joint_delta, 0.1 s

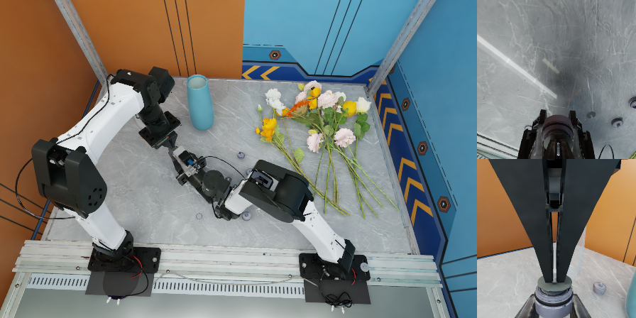R joints 64 134 62 81 18 -9, 296 183 126, 68 71 15, 70 -70 12, 25. L joints -17 98 92 -81 8 -63, 299 190 163, 0 -15 -99, 72 -69 10, 4. Camera -139 -12 837, 51 0 -86, 3 -100 2

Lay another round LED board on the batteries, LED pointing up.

R500500500500500500475 L500500500500499500540
